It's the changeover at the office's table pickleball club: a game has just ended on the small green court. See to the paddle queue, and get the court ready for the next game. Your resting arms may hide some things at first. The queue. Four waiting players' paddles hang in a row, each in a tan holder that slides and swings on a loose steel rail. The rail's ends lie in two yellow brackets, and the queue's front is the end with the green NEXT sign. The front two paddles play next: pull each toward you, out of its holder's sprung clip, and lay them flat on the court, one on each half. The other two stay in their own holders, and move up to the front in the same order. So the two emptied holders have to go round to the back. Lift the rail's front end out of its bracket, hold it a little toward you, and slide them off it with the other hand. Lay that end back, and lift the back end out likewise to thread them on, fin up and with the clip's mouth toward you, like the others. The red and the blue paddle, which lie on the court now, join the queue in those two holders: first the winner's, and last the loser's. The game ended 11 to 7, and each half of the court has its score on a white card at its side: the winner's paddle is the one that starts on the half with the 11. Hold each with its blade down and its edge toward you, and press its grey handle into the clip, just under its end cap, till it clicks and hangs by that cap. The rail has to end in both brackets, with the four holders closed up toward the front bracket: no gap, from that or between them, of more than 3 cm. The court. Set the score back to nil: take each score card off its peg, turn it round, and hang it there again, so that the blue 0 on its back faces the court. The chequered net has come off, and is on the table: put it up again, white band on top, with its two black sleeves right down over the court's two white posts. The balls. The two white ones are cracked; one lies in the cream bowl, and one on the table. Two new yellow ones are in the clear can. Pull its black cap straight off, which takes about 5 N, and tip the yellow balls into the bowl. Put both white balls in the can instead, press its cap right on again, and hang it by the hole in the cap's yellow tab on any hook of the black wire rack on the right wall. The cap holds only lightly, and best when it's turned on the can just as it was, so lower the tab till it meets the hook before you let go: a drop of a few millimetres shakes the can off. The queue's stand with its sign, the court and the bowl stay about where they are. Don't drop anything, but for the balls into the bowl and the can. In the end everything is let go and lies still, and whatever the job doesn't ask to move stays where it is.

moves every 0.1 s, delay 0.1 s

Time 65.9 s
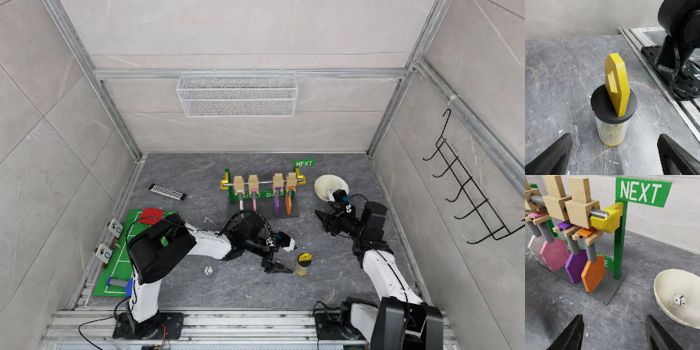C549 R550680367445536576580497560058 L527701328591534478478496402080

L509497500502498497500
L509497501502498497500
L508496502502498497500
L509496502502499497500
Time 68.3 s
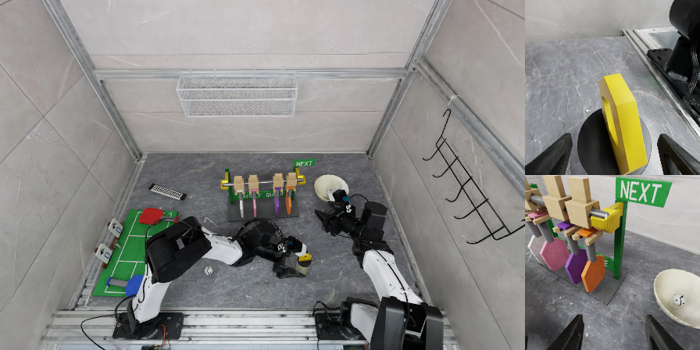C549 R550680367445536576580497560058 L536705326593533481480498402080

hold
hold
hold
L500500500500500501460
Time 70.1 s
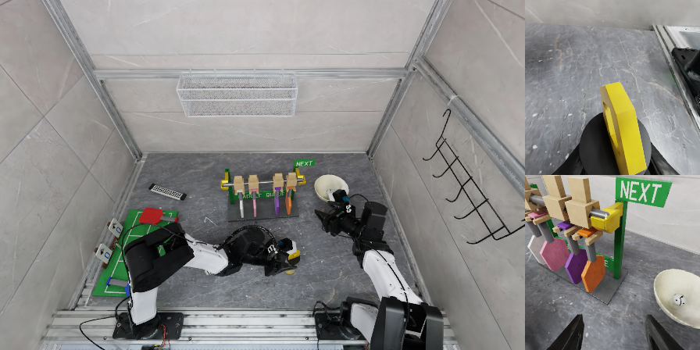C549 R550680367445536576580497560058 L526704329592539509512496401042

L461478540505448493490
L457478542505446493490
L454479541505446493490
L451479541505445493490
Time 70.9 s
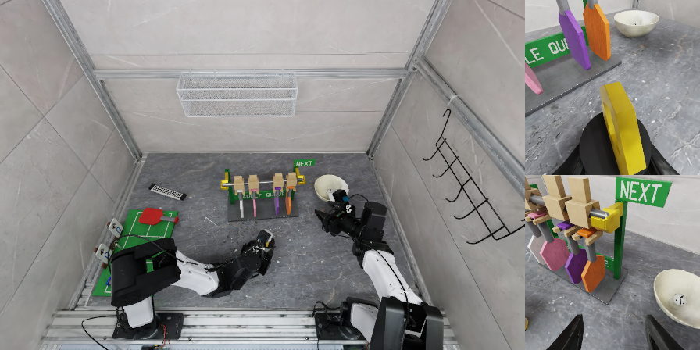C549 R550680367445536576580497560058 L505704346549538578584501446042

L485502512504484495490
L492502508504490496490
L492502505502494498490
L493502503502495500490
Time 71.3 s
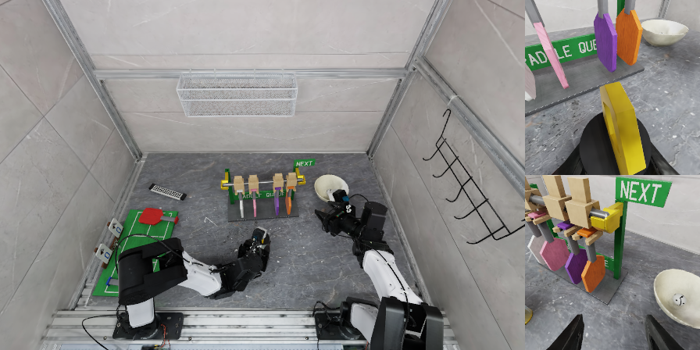C549 R550680367445536576580497560058 L502704349539533586591498459042

L493502502501496500490
L493502502501496500490
L493502502501496501535
L493502502501497501535
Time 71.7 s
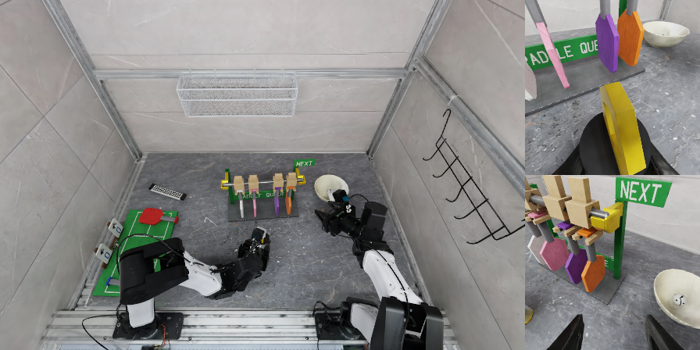C549 R550680367445536576580497560058 L501704349539533586592498460042

L494502502501497501530
L495501501
L496500500
L498500500
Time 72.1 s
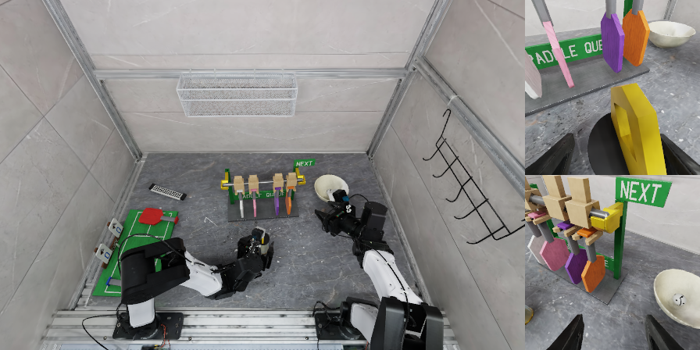C549 R550680367445536576580497560058 L500704350536533587593499462075

hold
hold
hold
hold
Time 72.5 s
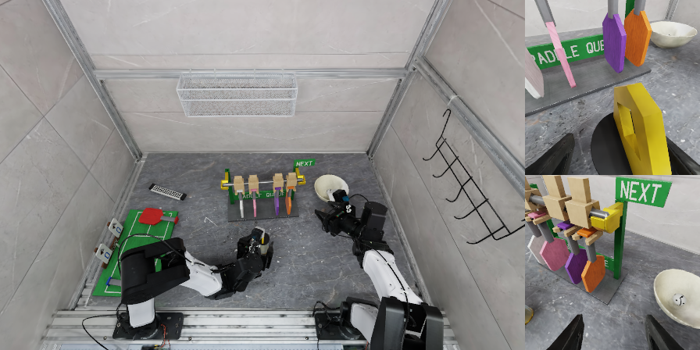C549 R550680367445536576580497560058 L500704350535533588593499463075

hold
R483512492501490502506 L501497499501509500500
R467524484502479504506 L501495499501517500500
R453536476502469506508 L504492498501525500500
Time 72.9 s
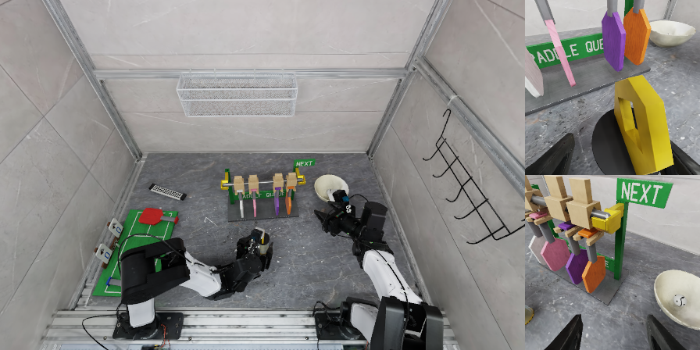C549 R549681367443535574579497562061 L499706349538533586592500460075

R446539472503463506505 L509483500501529498500
R444531471507461507507 L515476498502532496500
R444526470510461507505 L516476495503534496500
R444525468511460508507 L516478492503535496500
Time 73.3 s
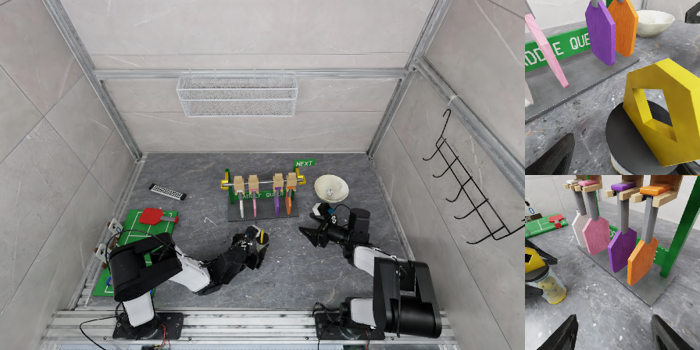C549 R534696360420533551555505583070 L497706350555536575581499441075

R445526467512461509505 L516479490503536497500
R447526467511461509507 L515478489504537496500
R449524470512461510505 L514478487504537497500
R465509480512472508500 L513480486503537498500
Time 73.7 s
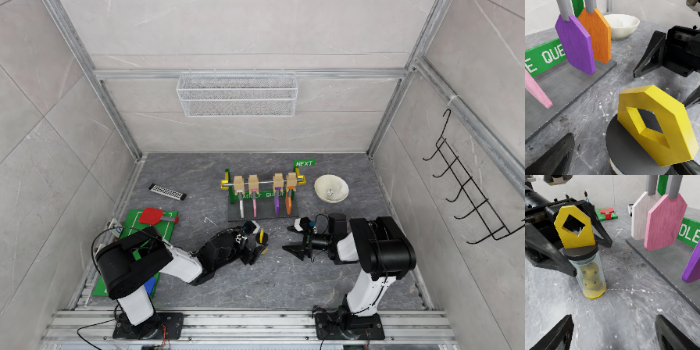C549 R519707352406527522525507597077 L498703351572536560565498424075

R482501486509483507500 L513480486503537498500
R495496488505491505500 L514479488503529497500
R498498490501494503500 L512482488503521497500
R498501491499496502500 L510486488503514497500
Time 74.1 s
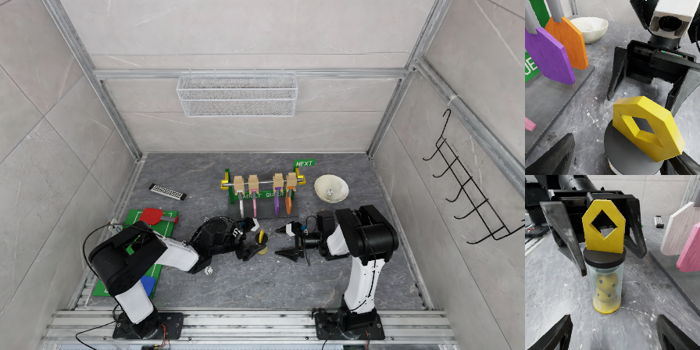C549 R511709349402520504503496600079 L499701350586535537540497409075

R498502491497497502500 L508486493503510497500
R499502492497497502500 L507485496503507497500
R500503494497498501500 L506485498503506497500
R500503495497499500500 L505486500503504497500
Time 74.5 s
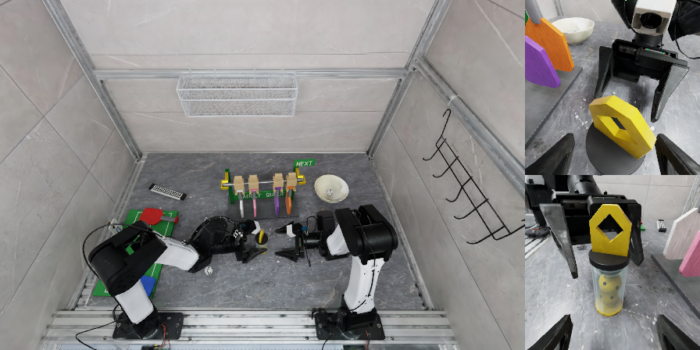C549 R511709348402518502501494600079 L500701347589535530533497406075

R500503496497500500500 L503489501502502498500
R500503497 L501495502
R500502498
hold
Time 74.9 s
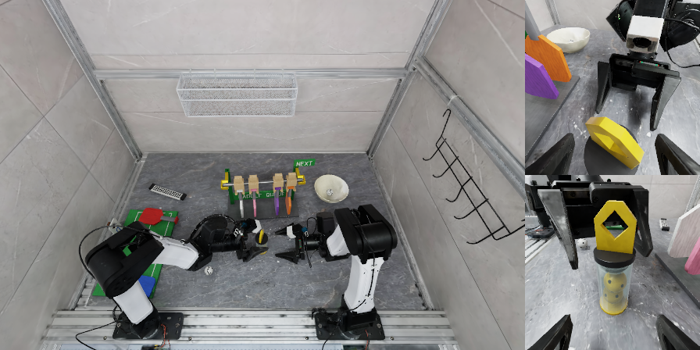C549 R511710347402518501500497600079 L502698347591532528530498405075

hold
hold
hold
hold
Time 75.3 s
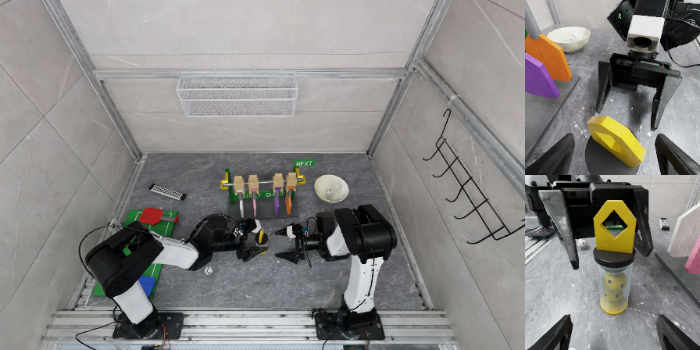C549 R511710347402518501500497600079 L501698347590533528530498405075

hold
R497501500500501500500
R494501500500502500500
R493502501
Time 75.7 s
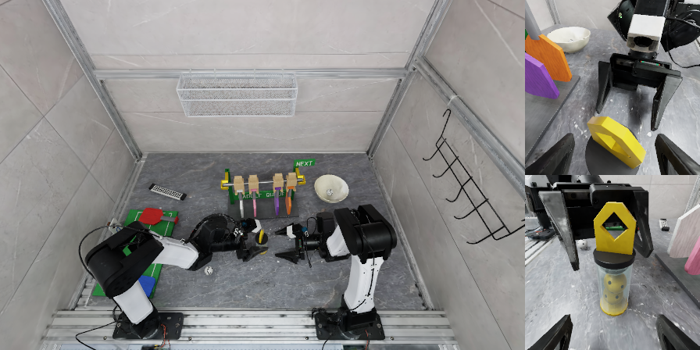C549 R510709346402517501500497600079 L501698347590532528530498405075

R493501504501504499500
R493501507502506499500
R493501507502507499500
R493502507502507499500
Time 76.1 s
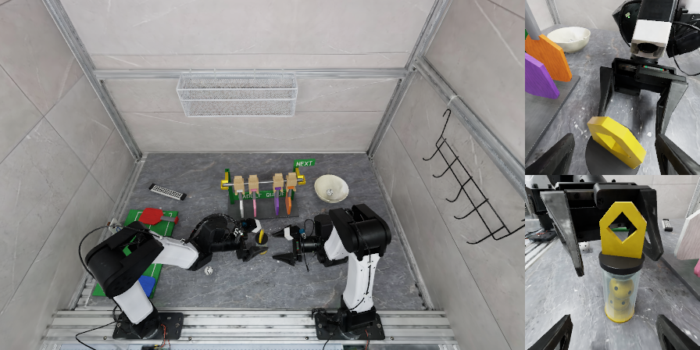C549 R508710345401517501500499600079 L501698347590533528530498405075

R492500509502507499500
R493499510503507499500
R493500509502507499500
R493501509502507499500
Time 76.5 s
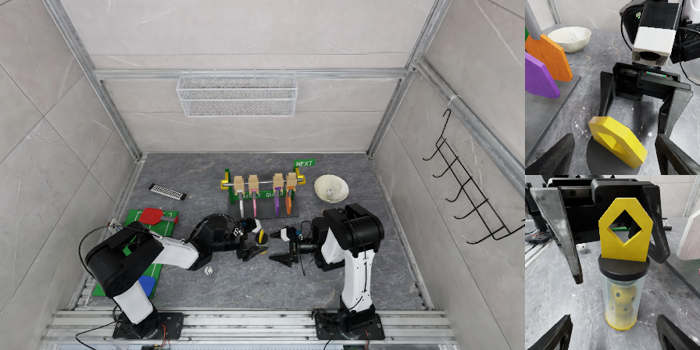C549 R505710344402517503503499600079 L501698347590533528530498405075

R494501509502507499500
R493500509502506499500
R493500510503506499500
R493500509503505499500
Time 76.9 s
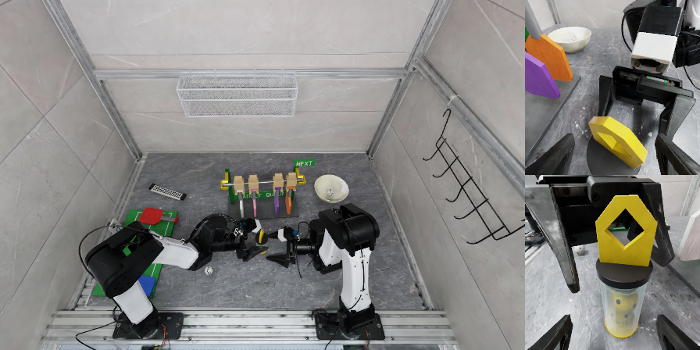C549 R503711344402517505505499600079 L501698347590533528530498405075

R493501510502505499500
R493500510502505500500
R493500511503504500500
R492499512503504500500
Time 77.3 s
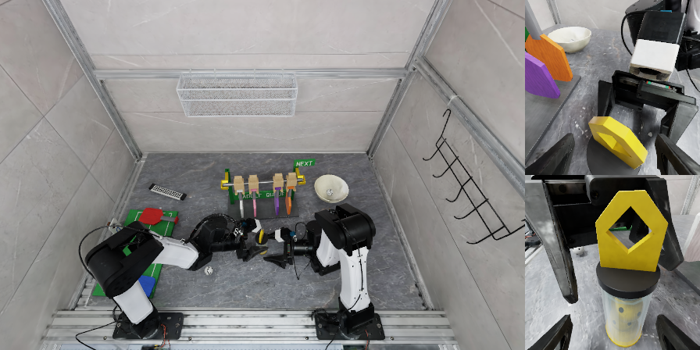C549 R501711344402518506506500600079 L501698347590533528530498405075

R491497513504504500500
R492498512504504500500
R492499511503504500500
R492499512503505500500
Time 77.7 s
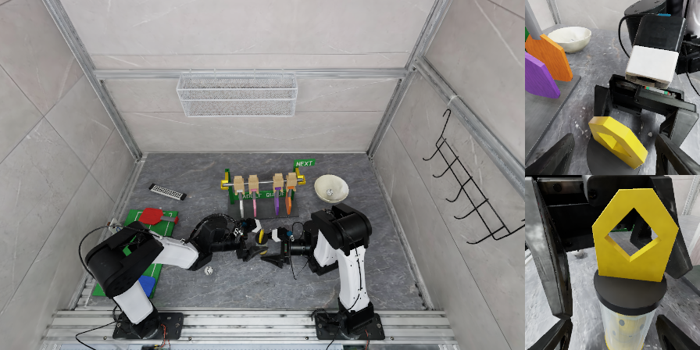C549 R498712344402518506506500600079 L501698347590533528530498405075

R492498512503505500500
R494498512504504500500
R497498512504504500500
R499498511504504500500
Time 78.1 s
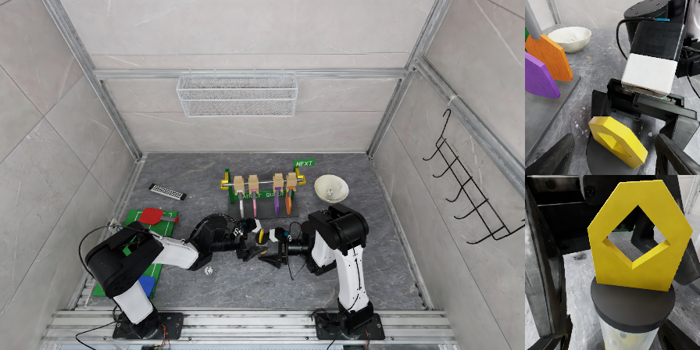C549 R496712345402518506506500600079 L501698347590533528530498405075

R499498510504504500500
R499498510504504500500
R499498509503503500500
R499498506502502500500
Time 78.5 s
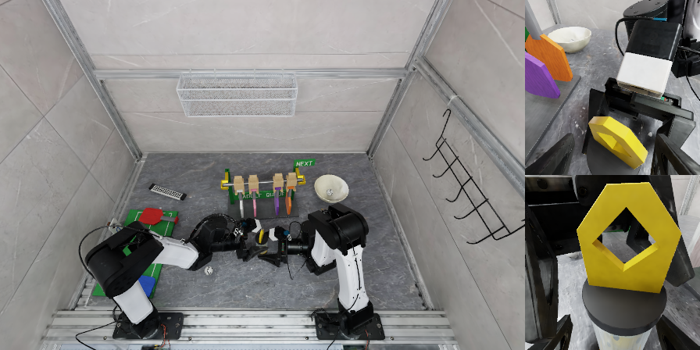C549 R496712346402518508508499600079 L501698347590533528530498405075

R500499503
hold
hold
hold
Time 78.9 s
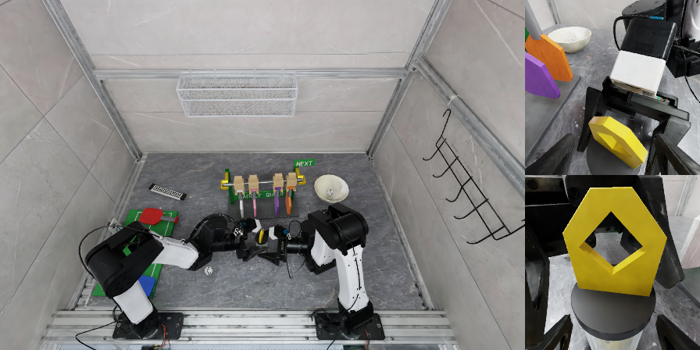C549 R496711347402518510510498599079 L501698347590533528530498405075

R500499500501500500460 L500500499500500500460
R500499500501500500460 L500500499500500500460
R500499500500500500460 L500500499500500500460
R500500499500500500460 L500500499500500500460
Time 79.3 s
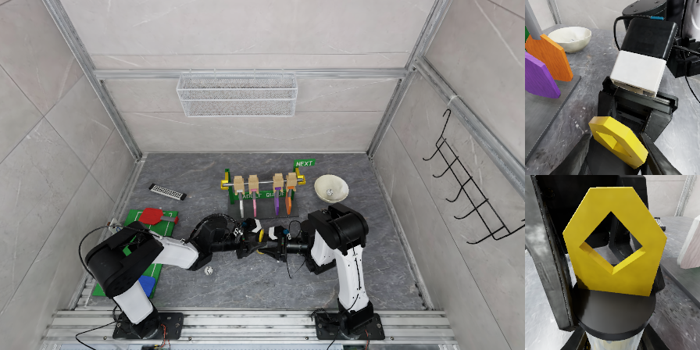C549 R496711347402518510510498599042 L501698347590533528530498405044

R500500499500500500460 L500500499500500500460
R500499500500500500460 L500500499500500500460
R501505498498500499490
R502510496495501498490
R503515495493501497490 L501490501503500497490
R504520493491501495490 L502480503505501495490
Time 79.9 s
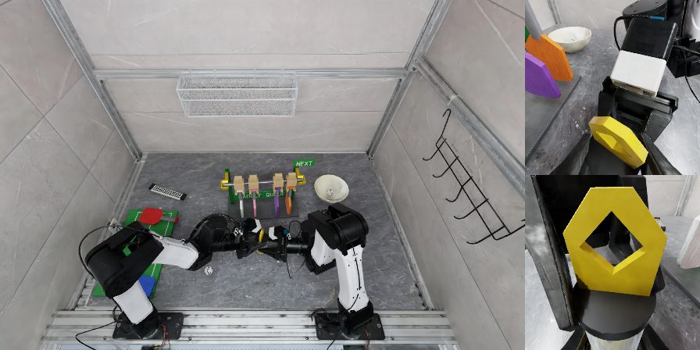C549 R496711347402518510510498599041 L501698347590533528530498405044

R504520493491501495490 L503471504507501493490
R504519493490501495490 L505462505510502491490
R504519493490501495490 L506452506512502488490
R505520494490502495490 L508443508515502486490
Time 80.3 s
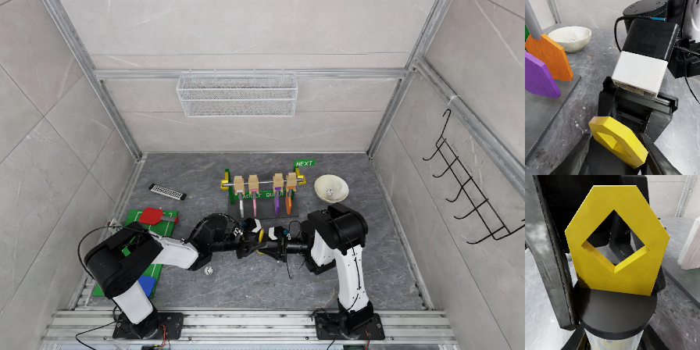C549 R496711347402518510510497599041 L501698347590533528531498405044

R505520494490502495490 L508443508515502486490
R505519494490502495490 L508448508514502487490
R503509497495500498490 L502475502506501495490
R500498501501499501490 L495500496497501502490
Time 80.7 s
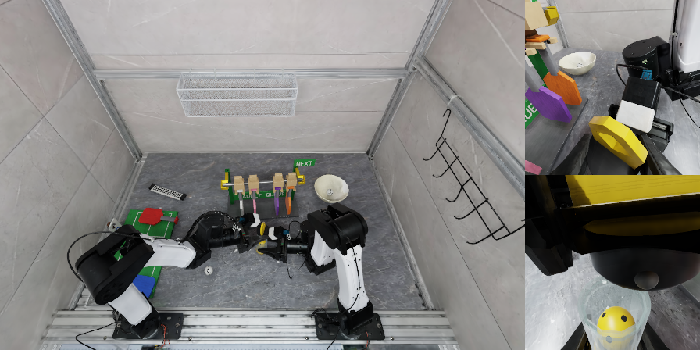C549 R496711347402518510510497599041 L503687349593522531530504405044

L492510493493501506490
L489518491490500510490
L490516493492500508490
L493512495494500506490
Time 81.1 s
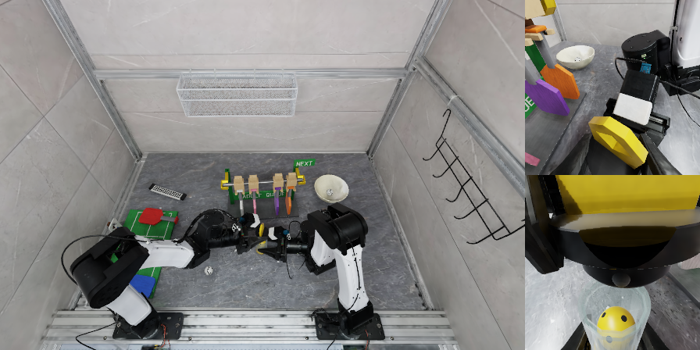C549 R496711347402518510510497599041 L502689347591528529530501405044

L495507497497500503490
L496503499
L497500499
L497500499
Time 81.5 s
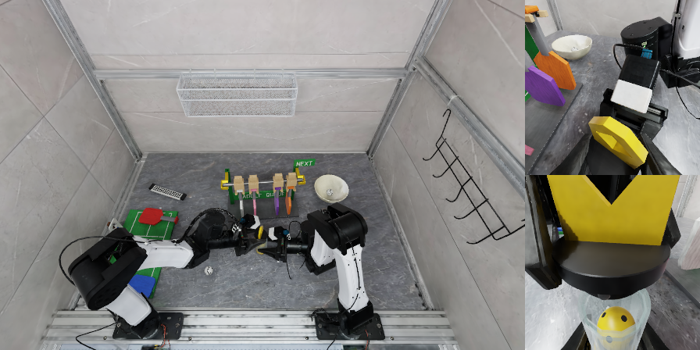C549 R496711347402518510510497599041 L501691347590532528530498405044

L497500499
L498500499
L498501499
L499502498
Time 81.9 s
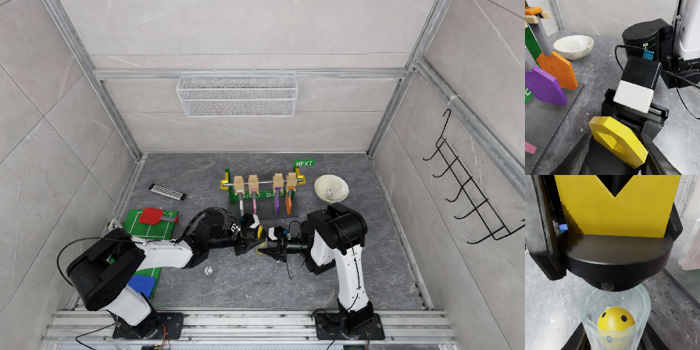C549 R496711347402517510509497600041 L500690347590532529531498405044

L499502498
L500502498
L500501499
L500501499
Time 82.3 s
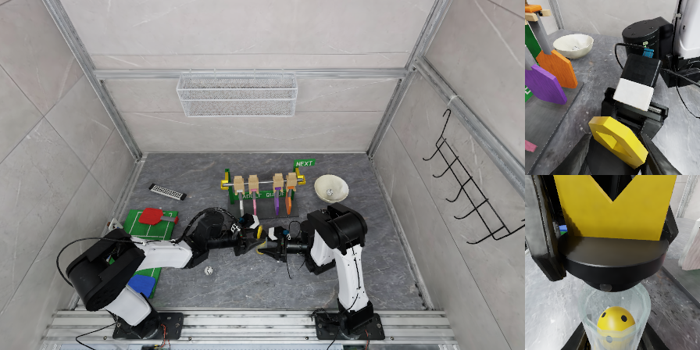C549 R496711347402517510509497600041 L500691347590532529531498405044

hold
L488496496
L476491492
L461490495500504500490
L455492498500508501490
R501485500 L448501502499513502490
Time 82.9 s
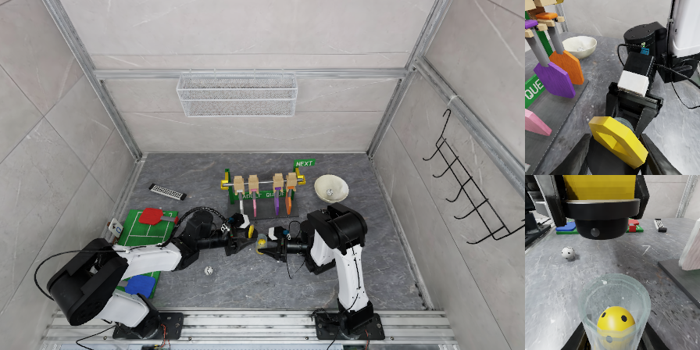C549 R496711347402517509509497600041 L491687347590531530532500405044

R503471500499501500490 L445508499498518503490
R518464506496502499490 L444509497497522503490
R533460512495503499490 L447503496498525501490
R550469519490504498490 L448500495498527499490
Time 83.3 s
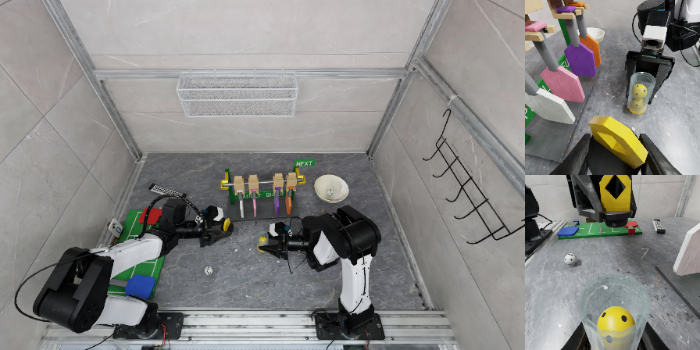C549 R499705348402519511511500599041 L470688353591534524525502403044

R556478517486503496490 L447505490495527498490
R557483518482503496490 L466506479492522496490
R556485515479502497490 L480502475492517495490
R553489514474503498490 L493496475492512494490
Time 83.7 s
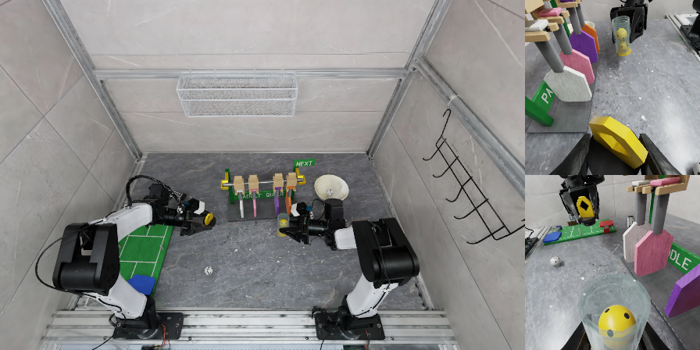C549 R518697361405525520523510597041 L455689358592538509507505400044

R553490514471504499490 L502493476493508494490
R553493519467507500490 L505493484492505494490
R552494522465510501490 L505494490493502495490
R548496524464513501490 L505495493492501495490
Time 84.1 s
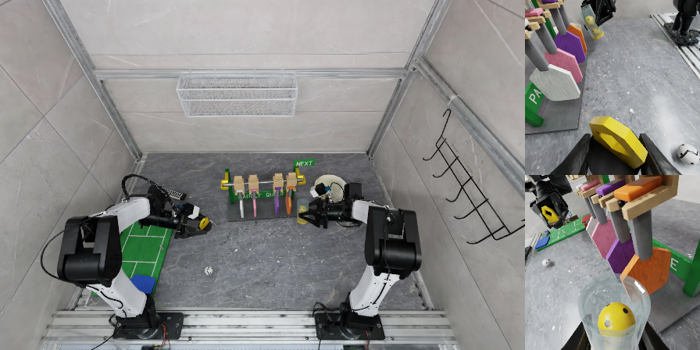C549 R537695373409534522533531589041 L453689353593537502500506400044

R544497526464515500490 L505495494492501495490
R543497531464517499490 L504496495493501496490
R545497536463519500490 L503498496494500497490
R540498533462521502490 L502499497496500498490
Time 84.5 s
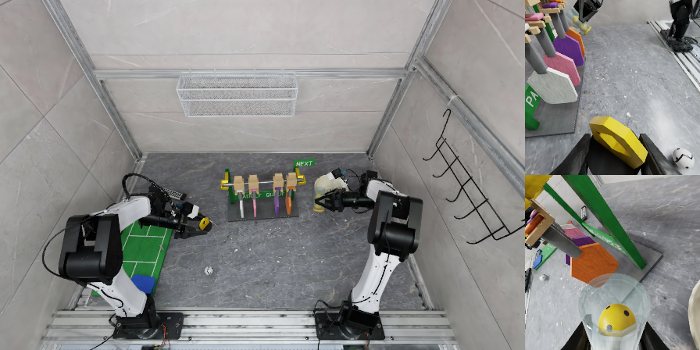C549 R553695387413543525547554569041 L453688353594534500499502400044

R534498527461523504490 L502500498
R517499514458524508490 L501501498
R504497506457525512490
R496496501456525515490
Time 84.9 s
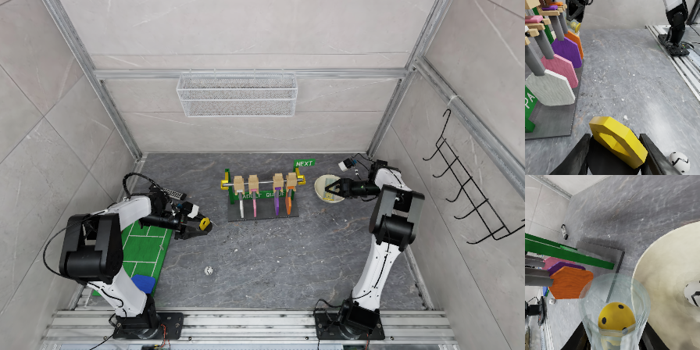C549 R563695397418550528557572540041 L454688352595532499499500400044

R493495501457526516490
R491495502457526516490
R489495503458526516490
R488495503458526516490
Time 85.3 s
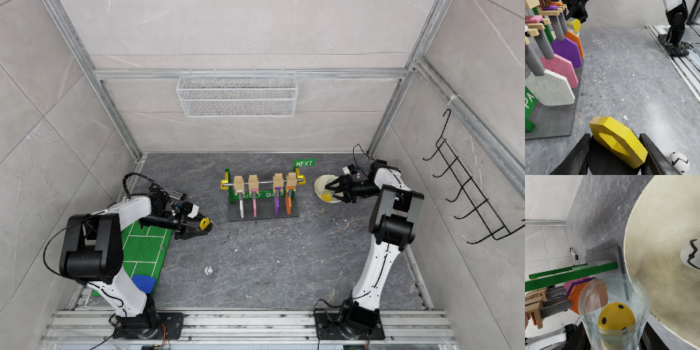C549 R562696397418550528548586485041 L454688352595532499499500400044

R488495503458526516490
R491495502470519512490
R494494501483512507490
R496494500492506504490
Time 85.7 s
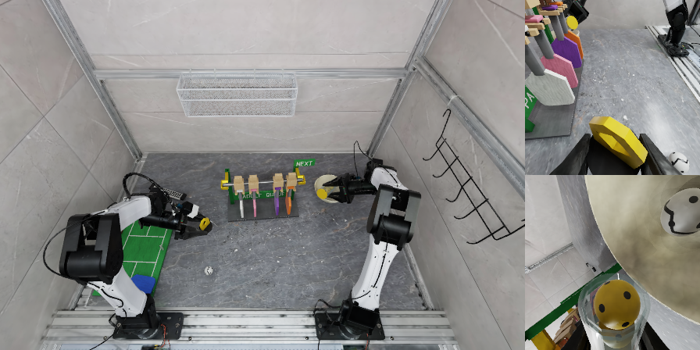C549 R560696398418550528529578445041 L454688352595532499499499400044

R496493500498502502490
R496491500
R496492500
R497492500
